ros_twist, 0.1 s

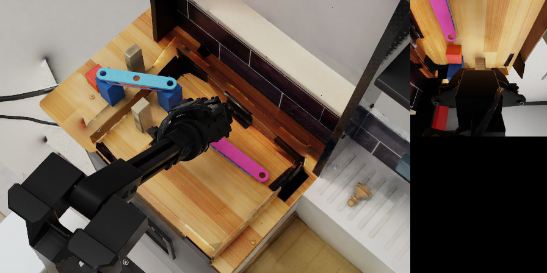R 264 112 81, 1 53 -85, -100 5 2, 44. Camera 28 -152 857, 30 25 -92, 64 -77 0

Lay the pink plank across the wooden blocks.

twist: {linear: {x: 0.084, y: -0.151, z: -0.058}, angular: {x: -0.98, y: 0.02, z: 0.10}}
gripper: {position: 0.045}
